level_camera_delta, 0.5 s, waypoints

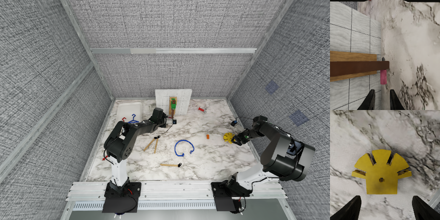R 508 735 348, -12 96 23, 86 -2 51, 75. L 20 723 512, 49 60 63, 0 72 -70, 23. Camera 796, 0 77 64, 100 0 0

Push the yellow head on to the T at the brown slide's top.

R491531502499501502501 L501502501500499500501
